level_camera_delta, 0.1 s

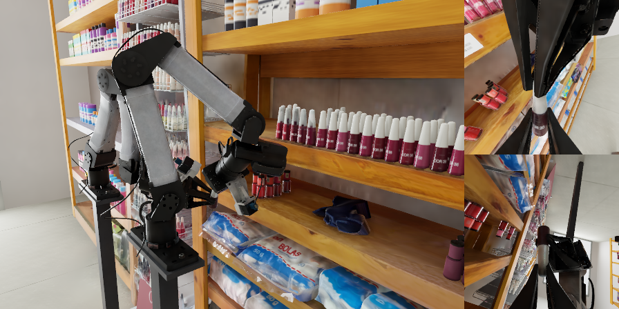R -42 274 815, -34 62 71, -76 26 -59, 13. L -55 319 839, 97 23 -11, -20 46 -86, 23. Camera 379, 0 23 97, 100 0 0

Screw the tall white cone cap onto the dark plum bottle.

R500500500500500500487 L502494497497501499486
